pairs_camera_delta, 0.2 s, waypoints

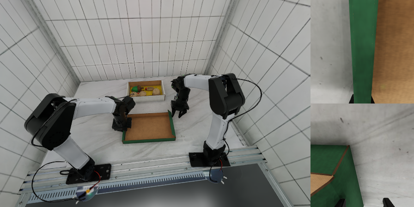R 132 77 758, -18 83 53, 98 14 11, 40. L -186 162 729, -3 65 76, 100 -3 6, 8. Camera 675, 0 -66 -75

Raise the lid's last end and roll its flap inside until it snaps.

R: position x=-19 y=+14 z=+8 rotation rx=-2.5 ry=+1.2 rz=-4.2 grip=+1 | L: position x=+3 y=+0 z=+0 rotation rx=+0.3 ry=+1.3 rz=-0.1 grip=-8
